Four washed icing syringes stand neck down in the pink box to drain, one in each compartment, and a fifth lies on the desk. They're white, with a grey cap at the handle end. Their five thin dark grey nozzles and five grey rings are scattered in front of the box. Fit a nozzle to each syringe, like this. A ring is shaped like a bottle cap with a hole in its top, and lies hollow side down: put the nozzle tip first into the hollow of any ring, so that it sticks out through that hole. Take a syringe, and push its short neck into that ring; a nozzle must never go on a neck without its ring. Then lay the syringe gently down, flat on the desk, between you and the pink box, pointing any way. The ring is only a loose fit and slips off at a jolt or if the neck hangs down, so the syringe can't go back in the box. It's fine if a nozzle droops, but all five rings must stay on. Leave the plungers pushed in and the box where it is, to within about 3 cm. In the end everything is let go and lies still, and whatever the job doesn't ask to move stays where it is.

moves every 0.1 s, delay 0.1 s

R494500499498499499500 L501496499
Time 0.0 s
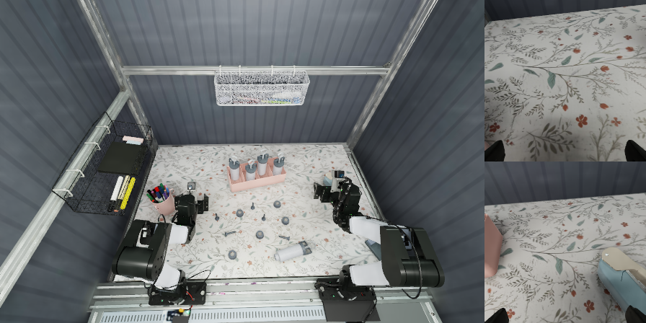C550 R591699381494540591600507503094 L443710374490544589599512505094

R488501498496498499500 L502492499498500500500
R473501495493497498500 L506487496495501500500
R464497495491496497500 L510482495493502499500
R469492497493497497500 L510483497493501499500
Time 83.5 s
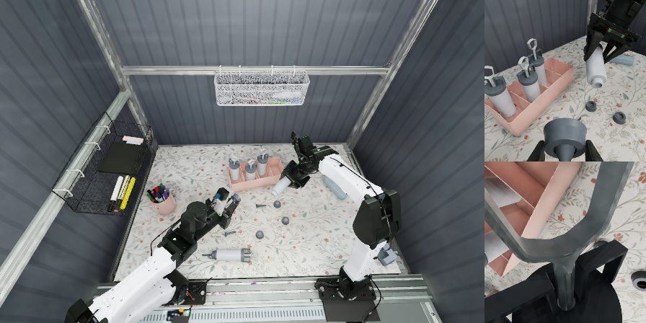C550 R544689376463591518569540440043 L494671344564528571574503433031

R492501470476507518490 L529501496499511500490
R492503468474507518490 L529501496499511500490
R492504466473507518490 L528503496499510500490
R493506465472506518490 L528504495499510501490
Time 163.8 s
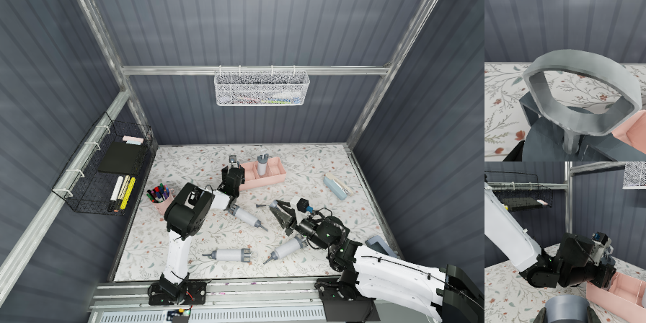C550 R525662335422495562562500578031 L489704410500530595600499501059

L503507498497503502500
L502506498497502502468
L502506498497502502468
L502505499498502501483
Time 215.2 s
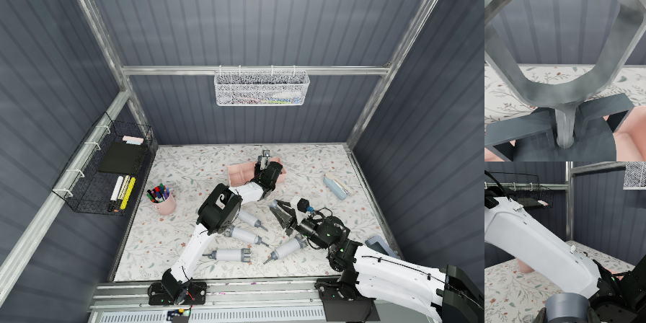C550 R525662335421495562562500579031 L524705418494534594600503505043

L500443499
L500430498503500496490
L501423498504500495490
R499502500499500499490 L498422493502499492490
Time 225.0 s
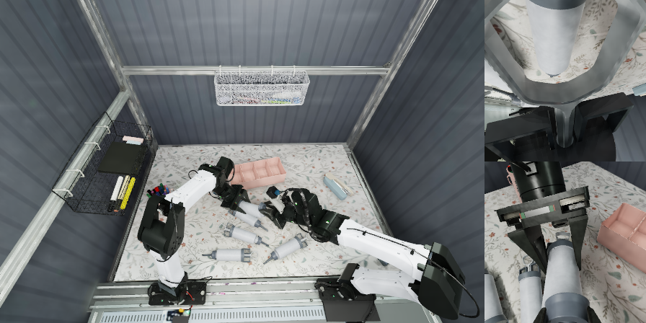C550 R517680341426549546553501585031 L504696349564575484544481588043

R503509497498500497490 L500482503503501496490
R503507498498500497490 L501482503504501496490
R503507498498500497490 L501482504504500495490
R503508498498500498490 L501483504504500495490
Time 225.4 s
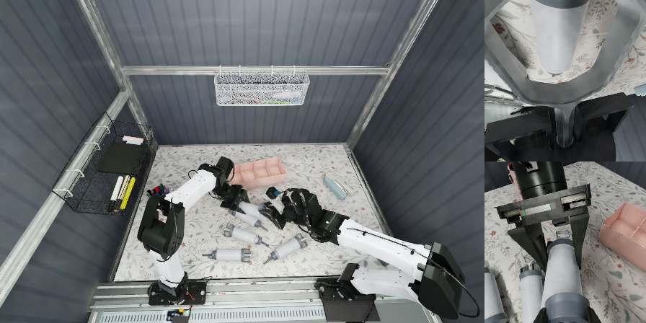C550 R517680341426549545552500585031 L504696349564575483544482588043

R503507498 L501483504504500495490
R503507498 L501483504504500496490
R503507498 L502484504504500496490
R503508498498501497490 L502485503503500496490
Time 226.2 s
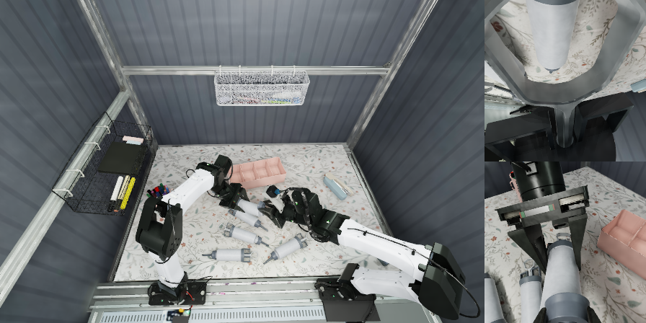C550 R516677341424546546552500585031 L503693349565575485544479587043

R505515496496500496490 L504495500
R505516496496500495490 L504496499
R505516496496500495490 L504496499
R505517496496501495490 L503497500
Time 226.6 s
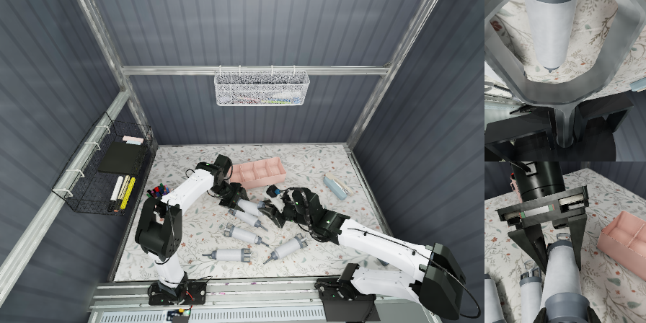C550 R516677341424546546552500585031 L503693349565575486544478587043

R504517496495501495490 L501498501
R505518496495500495490 L498500503
R505518497495501495490 L496501504
R504518496495500495490 L492503506
R505519496495500495490 L489506508
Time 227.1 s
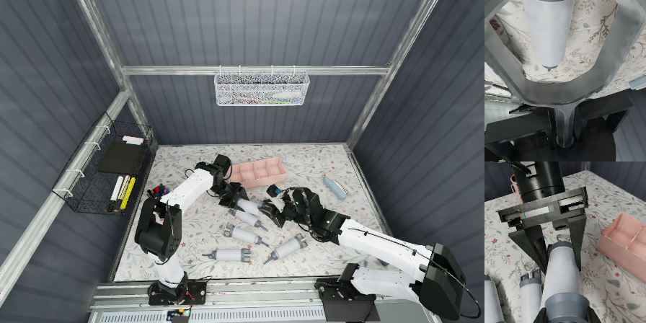C550 R516676342424545547552499585031 L503692350566574486544477587043

R506521495494500494490 L485509510
R507524494493501493490 L481513511
R507526494493501492490 L478517513497499503490
R508527494493500492490 L477521515497499503490
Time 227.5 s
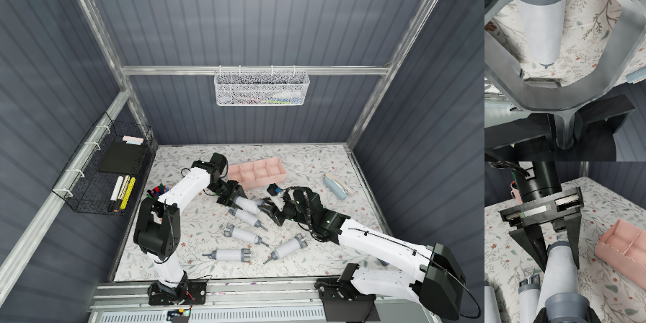C550 R516674342423542548553498585031 L500690351569571486544474586043

R507526493493500493490 L482522513497499504490
R506525492493499493490 L483523512497499504490
R499501498 L482534505495500509490
R493482504504499506490 L482540501493501512490
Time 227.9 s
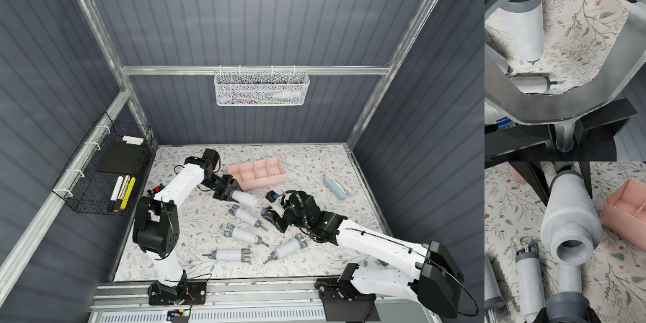C550 R520686339430557543553501585031 L498686356574566490540468586043

R491478506506499508490 L482541499493501513490
R491478506506499508490 L482541499493500513490
R492479506506500509490 L483539497491500511490
R494483505506500508490 L485538496489501509490
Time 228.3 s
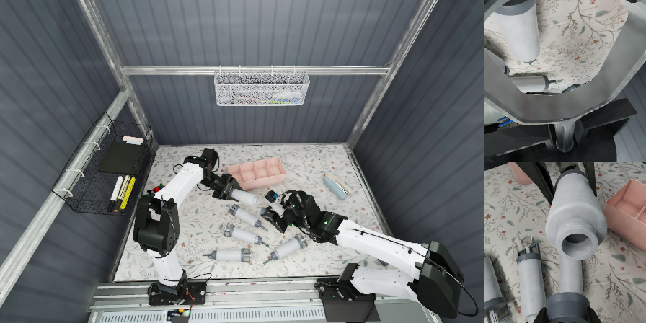C550 R519686339429556543553501585031 L497686358576564490540466585043

R497487503506500509490 L488538494487501507490
R499494501506500508490 L491537492487501506490
R501502499503500506490 L490537491488501508490
R501505499502501505490 L491537490489501509490
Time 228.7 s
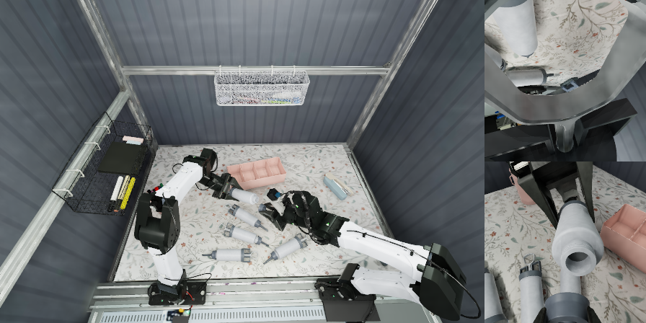C550 R517681340424546546552500586031 L498685358580559488538466586043

R501504500502501505490 L492539490490501511490
R502504500502501505490 L492540490490500512490
R502503500502501504490 L490541491490500513490
R502503500 L488542492490500514490
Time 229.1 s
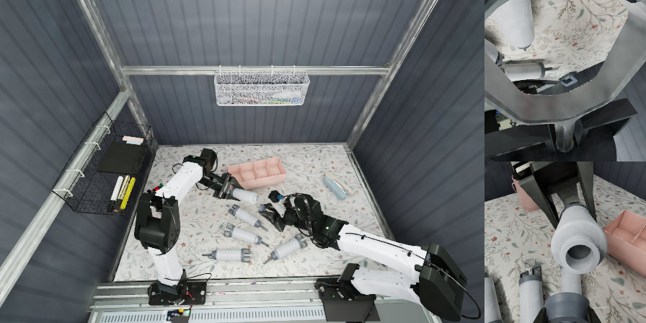C550 R517681340422541547552500586031 L498684357582556487537466586043

R502503500 L488542492490500514490
R503505500 L488542493491500514490
R503507499 L488542493491500514490
R503507499 L488541492491500514490
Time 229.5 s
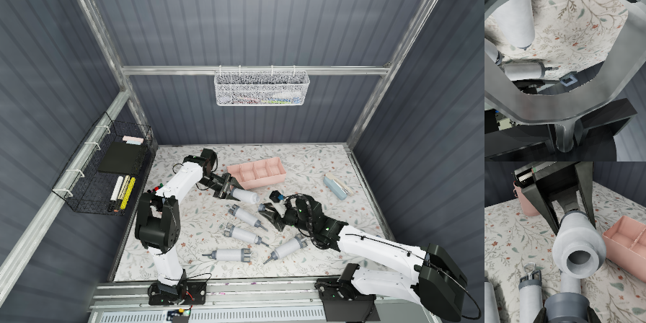C550 R517681340421538548552499586031 L498685357582556486537468587043

R502505500 L489533494494500513490
R502502500 L490521497498500511490
R501502500 L493511499501500508490
L495506500501500506490
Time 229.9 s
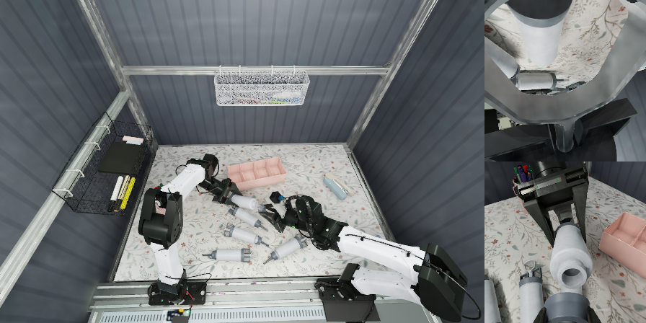C550 R517682340421539548552500586031 L496693355577561481539477589043

L497504500501500503490
hold
hold
hold
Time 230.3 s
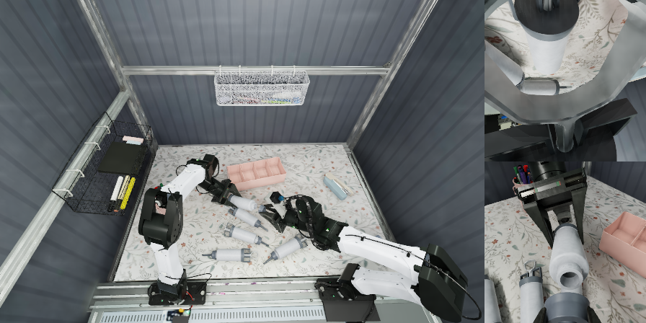C550 R517682340421539548552500585031 L495695355574564482540479589043

L501498500
L501498500
L501498501
L501497501
L501497501
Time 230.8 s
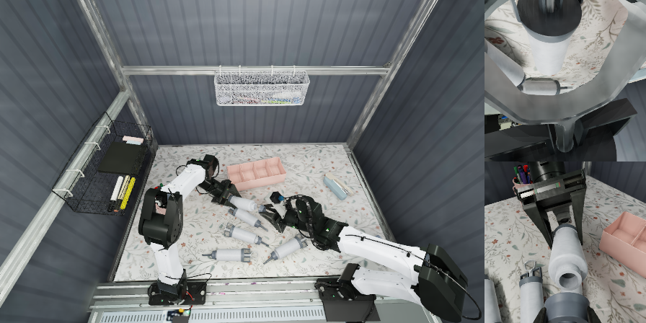C550 R517682340421539548552500585031 L495695355574565481541479589043

L501497501
L501497501
L501497500
L500497500
L500497500
L500497500
L500497500
L501495499
L502494498
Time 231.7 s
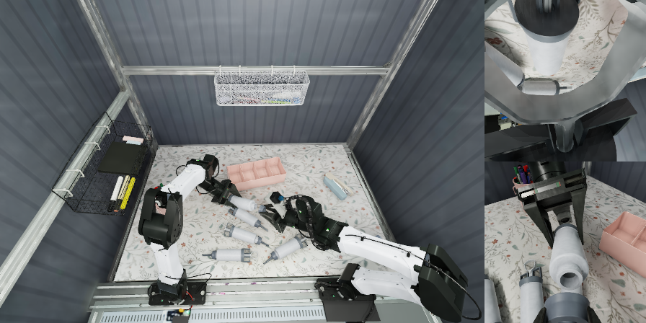C550 R517682340421539548552500585031 L495695355574564482540478589043

L504491495
L507490493
L510491491
L511494491
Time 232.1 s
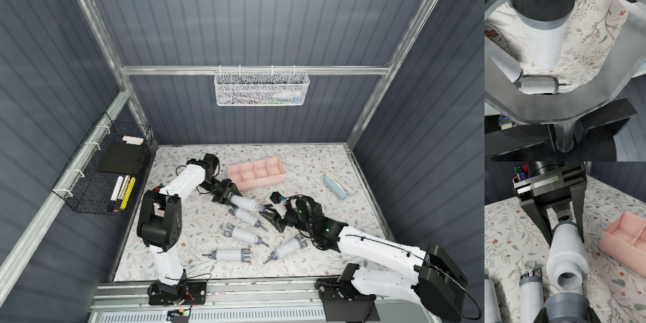C550 R517682340421539548552500585031 L497692354575564483541476588043

L511497492
L511499493
L508500496
L507500496
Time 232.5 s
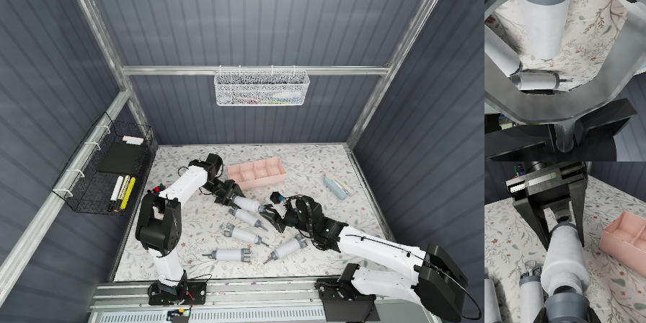C550 R517682340421539548552500585031 L499691352575564482541477588043

L507501495
L508502494
L508503493
R499497501 L509503493
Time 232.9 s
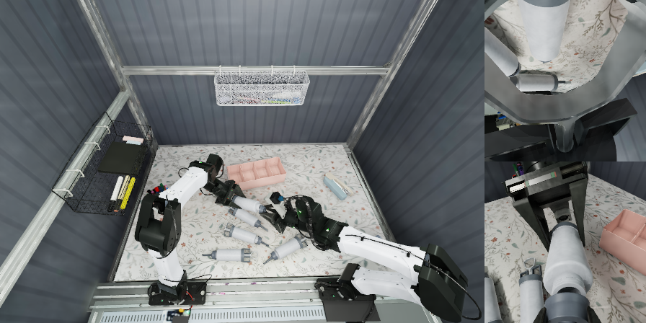C550 R518683340422540548552500585031 L500691352574565484539477589043

R499497501 L509503493
R499496501 L510503492
R498495501 L510503492
R498495501500499501490 L511502491
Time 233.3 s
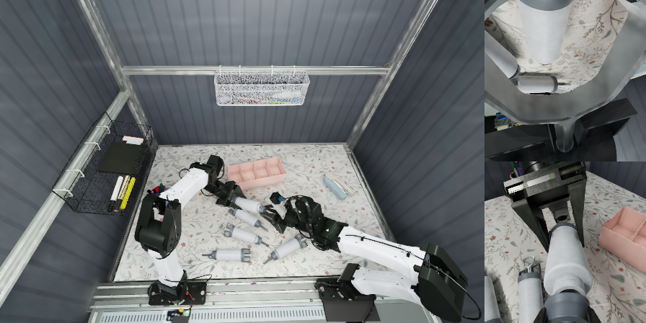C550 R518683340422541548553500585031 L500693352574565484539477589043

R498495501499499499490 L511499491499503500490
R498494501498499497490 L512497491500503501490
R497493500497499495490 L512494490501504501490
R497492501497499494490 L513491490501504501490
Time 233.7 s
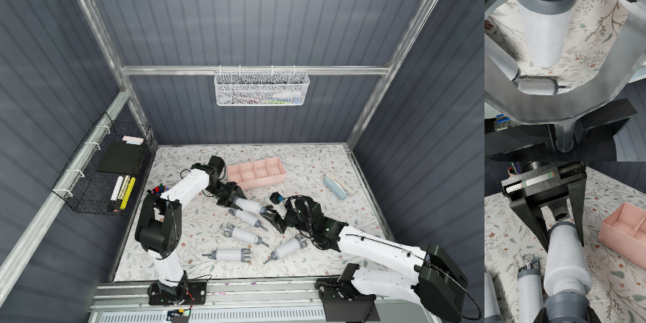C550 R519684340424544547553501585031 L501694352573567485539478589043

R497492502497499494490 L513489490501504501490
R497493502497499494490 L514488490501504501490
R497494502498499496490 L514488491501504499490
R499495501500500497490 L506492496
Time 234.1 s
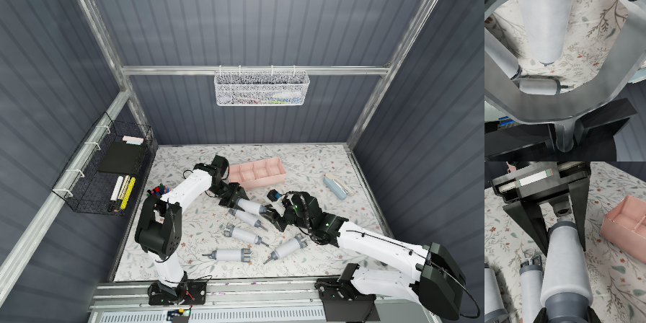C550 R518683340426550544552502585031 L503692350571569485541477588043

R498495501 L504494497
R498496502 L503495498
R498496502 L502496499
R499496502 L501496500
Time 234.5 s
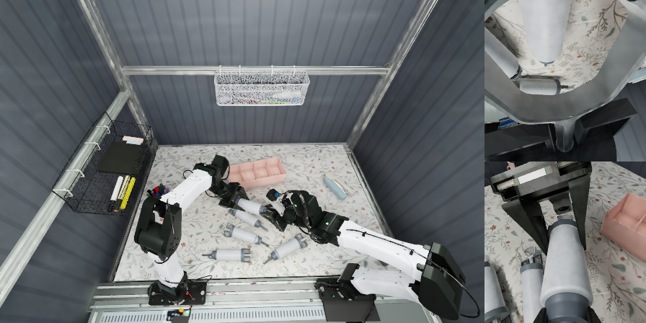C550 R518683340426552544552502585031 L503692350571569485541477588043

R499496502 L501496499
R499496501 L502496499
R500497501 L502497499
R500497502 L502497499
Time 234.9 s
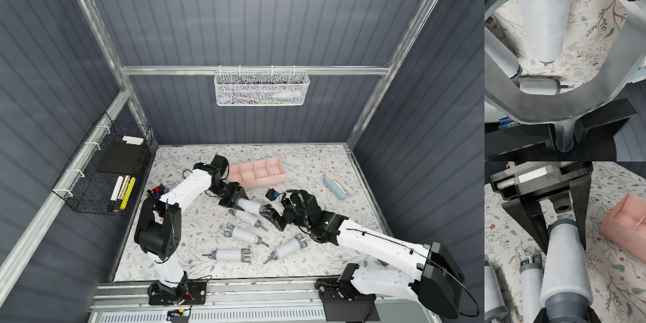C550 R518683340427552544552501585031 L503692350571569485542477588043

R500497501 L502497499
R500498501 L502498499
L502499498
L502500498
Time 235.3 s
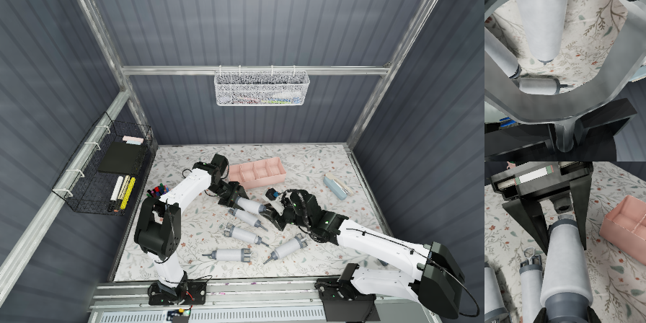C550 R518682340427552544552501585031 L503691350571569485542476588043

L502500498
L502501498
L502501498
L502501498
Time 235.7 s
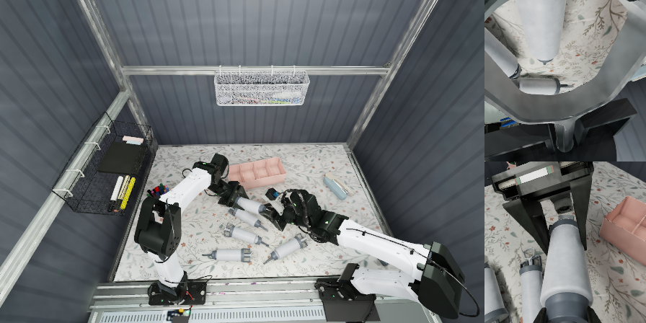C550 R517682340427552544552501585031 L503691351571569485542476587043

L502501498
L502501498
L502500498
L502500498
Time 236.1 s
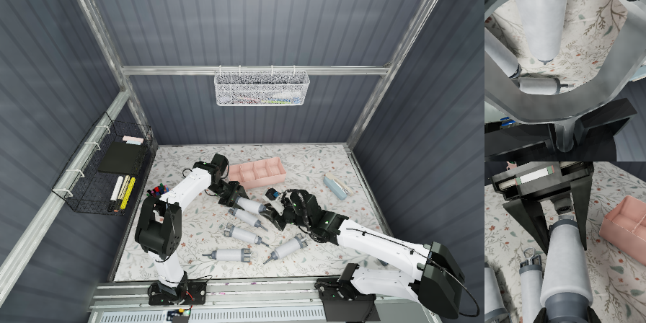C550 R518682340427552544552501585031 L503691351571569485542476587043

L501500498
R501500500499500500532 L501500498
R501500500500500500532 L502500498
R505497496499500500520 L499502501
R509496491 L494504507502498503490
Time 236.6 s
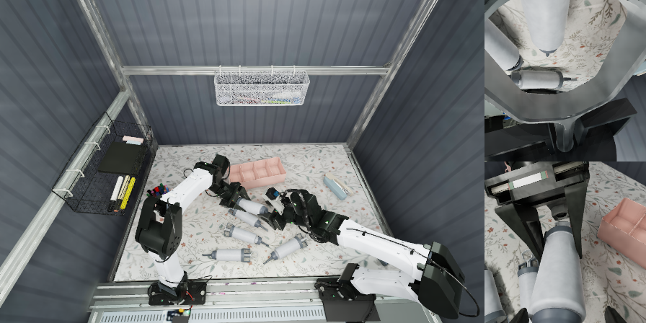C550 R518681341427551546553500585062 L505690348573566481544477587043

R518490486 L492509512502497505490
R526487480497499498500 L493512515502497506490
R530491479495499496500 L503520522500495509490
R530496478494498494500 L511526529500493513490
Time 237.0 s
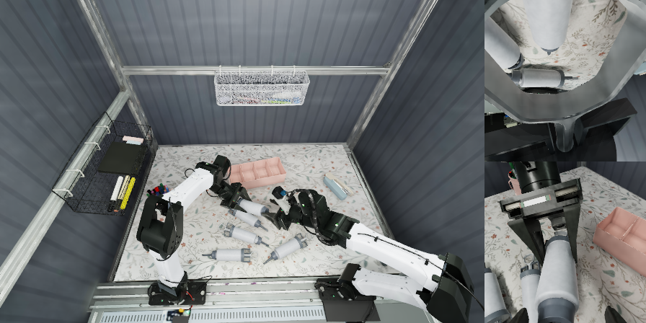C550 R522674339426546549554499584062 L505691348572566479544479587043

R523505483492498493500 L518530534499490516490
R516508486492498493500 L523531534499489517490
R511509488491497494500 L523530536500488517490
R507508489493497495500 L513523531501489514490
